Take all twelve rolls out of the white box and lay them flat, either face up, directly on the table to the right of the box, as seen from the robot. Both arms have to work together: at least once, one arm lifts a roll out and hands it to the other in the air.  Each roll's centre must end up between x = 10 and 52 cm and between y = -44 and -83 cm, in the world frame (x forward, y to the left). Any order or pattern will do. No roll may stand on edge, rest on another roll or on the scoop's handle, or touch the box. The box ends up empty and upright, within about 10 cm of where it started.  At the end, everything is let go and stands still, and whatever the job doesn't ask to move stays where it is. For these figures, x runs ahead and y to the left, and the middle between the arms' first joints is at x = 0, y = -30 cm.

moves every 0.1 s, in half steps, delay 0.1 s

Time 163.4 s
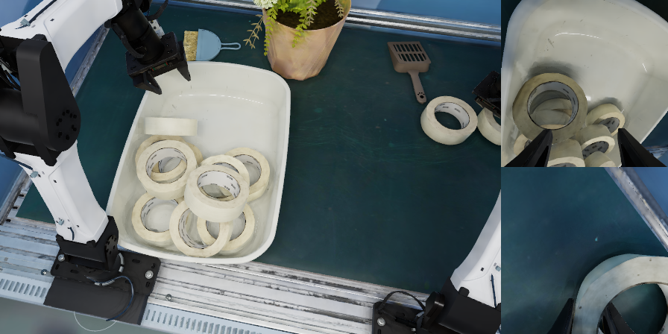C561 R646684390532592525567497425024 L462652380528596500594473518064

L521510516500564492500
L519512513500562490500
L520514510498562488500
L520516508498560488500
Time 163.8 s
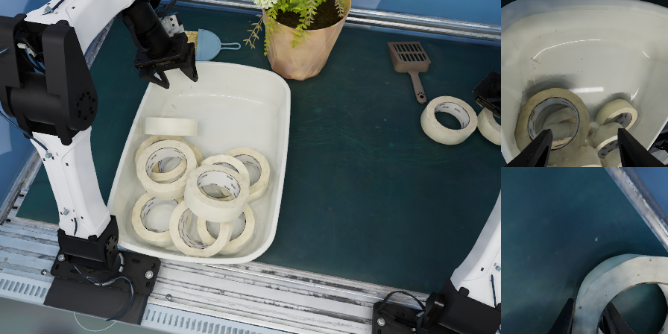C561 R646684390532592525567497425024 L465656384529595491595470491064

L516510501498546490500
L512508490496536491500
L511506484495528493500
L512506486493522493500
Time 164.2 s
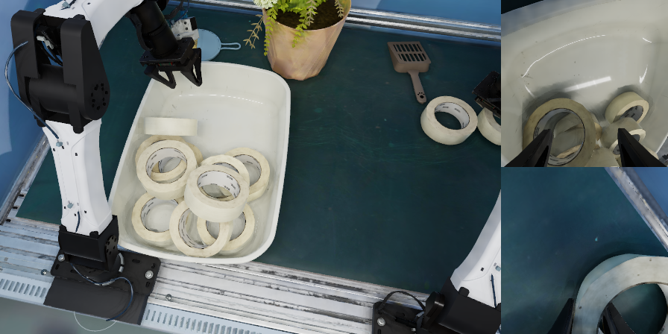C561 R646684390532592525567497425024 L466659384530594485591467474064

L512510488493520493500
L510510486491514496500
L507506484491510496500
L507506482491508496500
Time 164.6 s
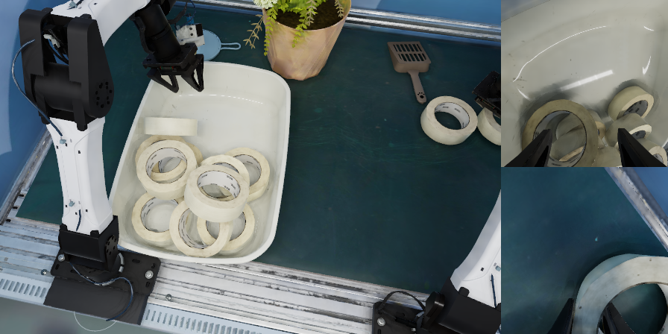C561 R646684390532592525567497425024 L467661383529594481589466469064

L505504485491506496500
L505504485491506498500
L505504485491504498500
L503502485491504498500
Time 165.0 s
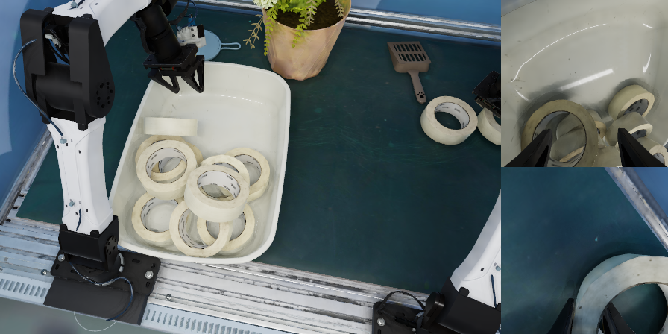C561 R646684390532592525567497425024 L468662383529594480588466468064

L504502487491504498500
L502502487491504498500
L502502487491502498500
L502500489493502497500
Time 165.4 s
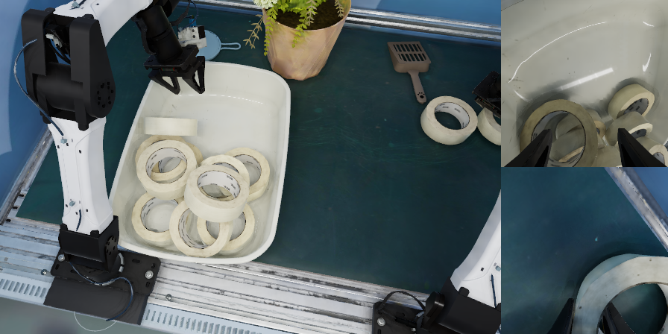C561 R646684390532592525567497425024 L468662383529593479588466468064

L502500489493502497500
L502500489493502497500
L502500489493502497500
L502500489493502497500
L502500489493502497500
L503500493
hold
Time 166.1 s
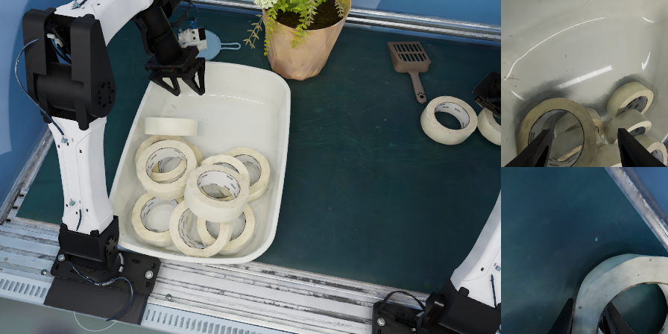C561 R646684390532592525567497425024 L468662381529593477588464468064

hold
hold
hold
hold
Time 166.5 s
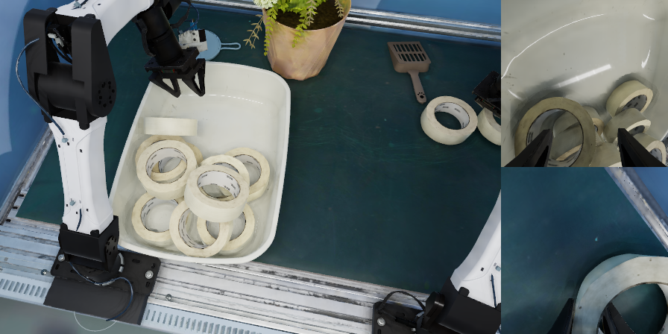C561 R646684390532592525567497425024 L468662381529592476588464468064

hold
L500498502
L500498502
hold
